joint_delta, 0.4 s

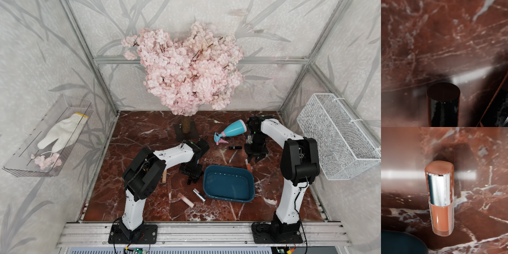R joints 7 116 90 -78 -2 7, 318 -258 81, -25 0 -97, 0 -100 0, 31. L joints -42 114 77 -54 0 -23, 263 60 31, 0 1 -100, -34 -94 -1, 29. Camera -117 60 889, 63 0 -77, 0 -100 0

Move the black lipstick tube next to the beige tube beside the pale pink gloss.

R500502500501500500499 L499507474532500496501
